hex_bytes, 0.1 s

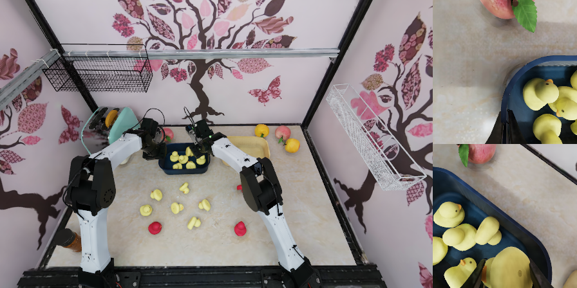R -91 718 585, -34 79 51, 76 -9 64, 46. L -268 745 561, 10 93 34, 99 -12 4, 6. Camera 796, 0 76 65, 100 0 0

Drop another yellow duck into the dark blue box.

8088007FB7F87FD802FEC800800800800800800FFA
